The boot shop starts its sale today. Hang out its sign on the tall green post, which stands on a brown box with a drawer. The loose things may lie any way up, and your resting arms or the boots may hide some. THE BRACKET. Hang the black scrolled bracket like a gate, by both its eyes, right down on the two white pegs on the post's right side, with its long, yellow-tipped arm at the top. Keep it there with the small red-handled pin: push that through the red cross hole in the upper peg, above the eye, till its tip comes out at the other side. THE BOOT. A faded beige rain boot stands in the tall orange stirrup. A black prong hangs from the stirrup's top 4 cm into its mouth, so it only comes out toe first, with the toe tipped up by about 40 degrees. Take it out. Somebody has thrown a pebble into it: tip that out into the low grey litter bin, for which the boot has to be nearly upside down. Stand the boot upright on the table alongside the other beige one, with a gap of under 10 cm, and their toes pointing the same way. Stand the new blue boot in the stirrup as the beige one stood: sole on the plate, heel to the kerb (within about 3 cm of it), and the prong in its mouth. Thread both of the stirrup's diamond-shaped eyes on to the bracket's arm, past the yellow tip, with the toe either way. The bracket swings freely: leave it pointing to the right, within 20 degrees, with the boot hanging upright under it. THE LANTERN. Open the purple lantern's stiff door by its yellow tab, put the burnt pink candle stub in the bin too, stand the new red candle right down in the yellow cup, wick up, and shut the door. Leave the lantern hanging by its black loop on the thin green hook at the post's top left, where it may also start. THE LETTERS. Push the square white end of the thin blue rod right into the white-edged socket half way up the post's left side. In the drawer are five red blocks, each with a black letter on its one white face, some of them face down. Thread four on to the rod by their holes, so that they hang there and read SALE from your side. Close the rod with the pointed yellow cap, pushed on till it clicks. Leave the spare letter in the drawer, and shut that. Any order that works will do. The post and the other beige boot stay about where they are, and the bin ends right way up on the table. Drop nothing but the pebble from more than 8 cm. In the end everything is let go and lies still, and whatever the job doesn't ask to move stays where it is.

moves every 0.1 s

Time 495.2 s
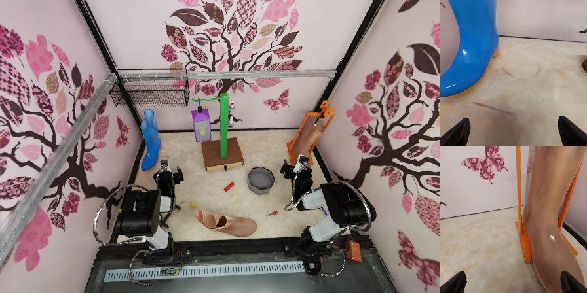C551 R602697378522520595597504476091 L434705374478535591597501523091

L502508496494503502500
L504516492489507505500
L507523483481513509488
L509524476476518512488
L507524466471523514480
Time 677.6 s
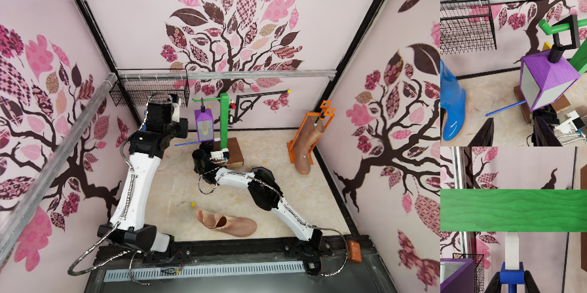C551 R492675401525502597501600498020 L464622377514550585599500484043

R501494499
R501494499
R500496500
R500498500
hold
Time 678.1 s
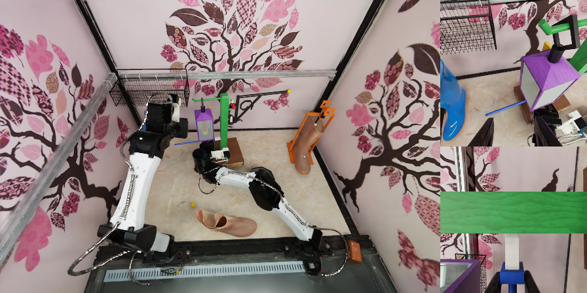C551 R492673401525502597501600498020 L464622377514550585599500484043

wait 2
R501500500
R502500501
R503500501
R505499501
R507499501501500501490
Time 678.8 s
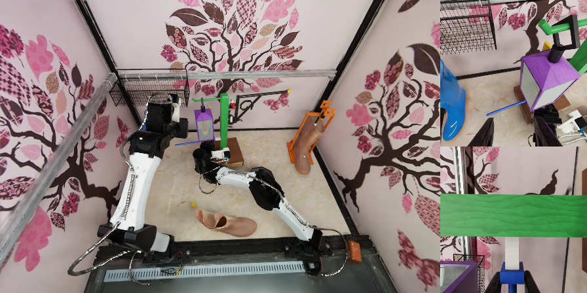C551 R493674401525502597502600497020 L464622377514550585599500484043

R508498501
R508497502
R508496502
R509496502
R508496502
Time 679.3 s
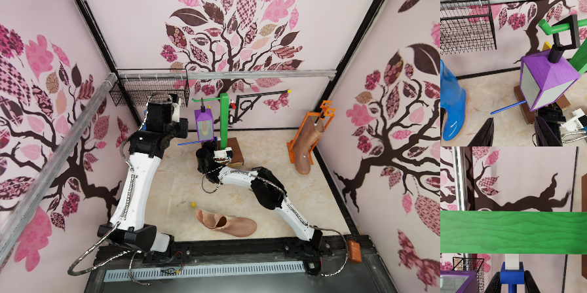C551 R496674401525502597502600497020 L464622377514550585599500484043

R509497502
R509497502
R509496502
R509497502
R508497502
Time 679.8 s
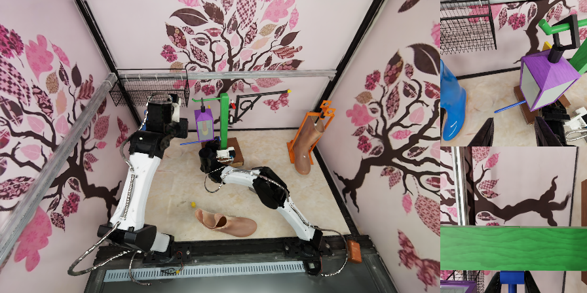C551 R499674402525502597502600497020 L464622377514550585599500484043

R508497501
R506498501
R504498501
R504498501
R504498501
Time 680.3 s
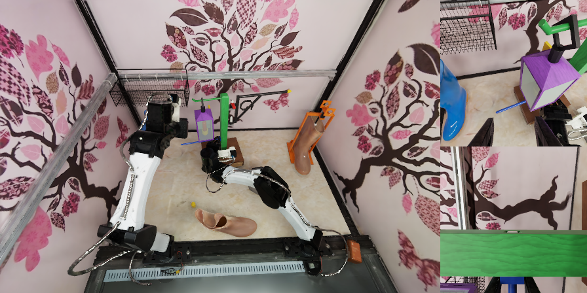C551 R500674402524502597501600498020 L464622377514550585599500484043

R504498501
R504498501
R504498501
R503498501
R503498501
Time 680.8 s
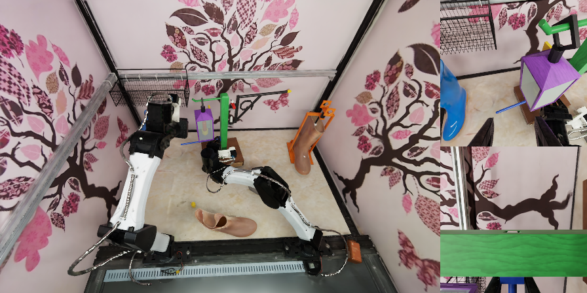C551 R500674402523502597500600498020 L464622377514550585599500484043

R503498501
R503498501
R503498501
R503498501
R503498501
R503498501
R503498501
R503499501
R502498501
R502499501
R502498501
R502498501500501499516
R502499501500501499516
R502499501500501499514
R498502498
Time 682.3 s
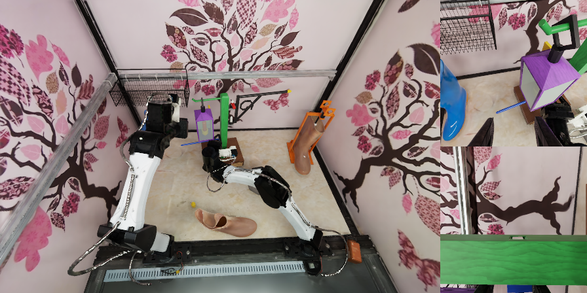C551 R501673403524501597501600499034 L464622377514550585599500484043

R498503498
R498503498
R498503498
R498503498
R498503498
R498503498
R498503498
R498503499
R498503499
R498503499
R498503499
R499503499
R498503499
R498503500
